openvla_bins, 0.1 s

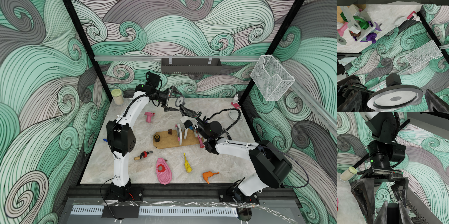R 73 -15 713, -70 -70 13, 61 -68 -40, 16. L 60 -57 784, 90 23 36, 18 -97 17, 94. Camera 861, 0 -65 -76

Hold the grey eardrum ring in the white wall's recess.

128 128 128 128 128 128 0 121 125 125 129 128 128 254
